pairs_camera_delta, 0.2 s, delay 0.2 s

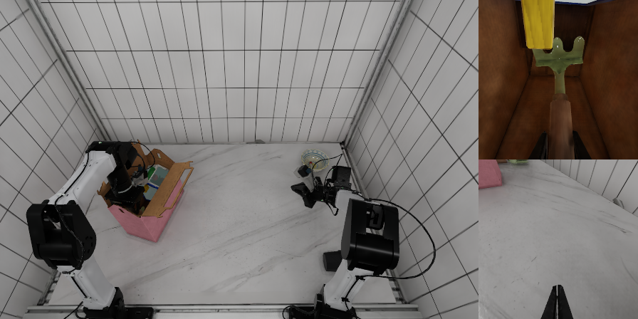R 209 110 949, -68 -7 73, 61 -62 50, 0. L -353 168 832, -1 77 63, 98 13 -15, 23. Camera 898, -1 -66 -75

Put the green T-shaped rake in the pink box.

R: position x=+0 y=+0 z=+0 rotation rx=-0.1 ry=+0.0 rz=+0.1 | L: position x=+0 y=-2 z=-4 rotation rx=+0.8 ry=+0.0 rz=-0.1 grip=-7
